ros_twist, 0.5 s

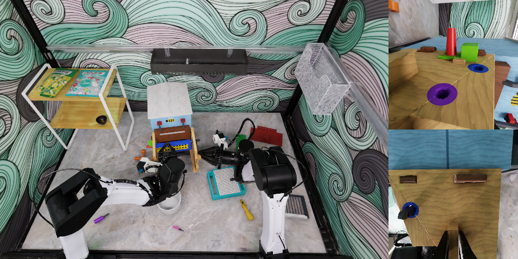R 389 -86 125, 16 99 0, 0 0 -100, 12. L 384 46 161, 97 14 -19, 18 3 98, 49. Camera -124 -68 885, 65 1 -76, 1 -100 0

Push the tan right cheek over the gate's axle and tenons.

right_twist: {linear: {x: 0.001, y: -0.003, z: 0.000}, angular: {x: 0.00, y: 0.01, z: 0.00}}
right_gripper: {position: 0.000}
left_twist: {linear: {x: 0.000, y: 0.000, z: 0.000}, angular: {x: 0.00, y: 0.00, z: 0.00}}
left_gripper: {position: 0.005}
